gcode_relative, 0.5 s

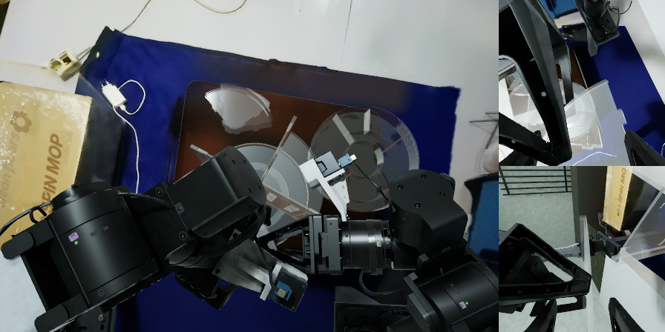R 154 -67 353, -6 96 -28, -4 -28 -96, 51. L 145 -38 352, -13 -48 -87, -91 41 -9, 81. Camera 174 -38 835, 16 1 -99, 5 -100 0

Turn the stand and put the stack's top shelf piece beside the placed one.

T1 G91 G1 X0.0 Y0.0 Z0.0 A0.0 B0.0 C0.0 S46.0
T2 G91 G1 X0.1 Y0.4 Z-0.4 A0.0 B0.0 C0.0 S76.2
